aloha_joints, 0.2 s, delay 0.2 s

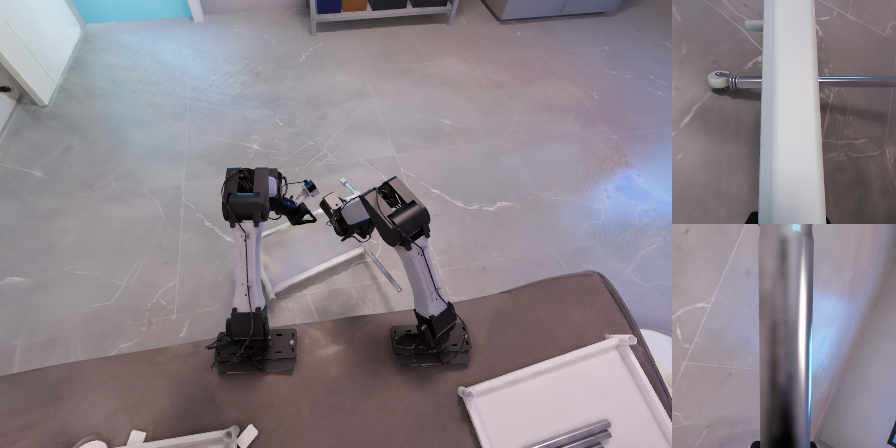R joints 32 129 70 -23 58 -18, 404 -135 358, 51 -68 -52, 43 -32 84, 19. L joints -2 146 90 -28 46 54, 444 85 303, 5 -71 -70, -87 -38 32, 24. Camera -200 37 1266, 54 -3 -84, -5 -100 0
[-0.032, 2.544, 1.577, -0.491, 0.794, 0.943, 0.25, 0.563, 2.253, 1.223, -0.402, 1.016, -0.317, 0.20]

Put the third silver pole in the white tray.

[-0.037, 2.548, 1.565, -0.486, 0.756, 0.929, 0.00, 0.582, 2.132, 1.076, -0.495, 1.032, -0.213, 0.14]
